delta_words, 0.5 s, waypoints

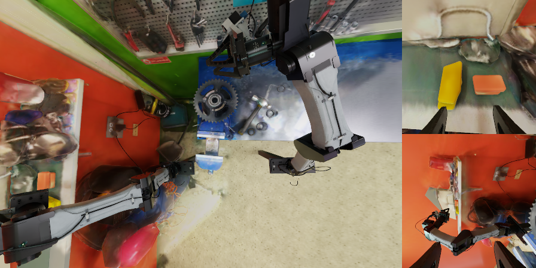R -41 395 202, -97 21 -14, 20 98 6, 63. L -602 343 -196, -87 50 2, 1 -1 100, 57. Camera 826, -20 98 4, 98 20 0

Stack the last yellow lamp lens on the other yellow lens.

R right 0 tipright 1 open 1 L right 3 up 4 away 3 tipaway 0 open 1
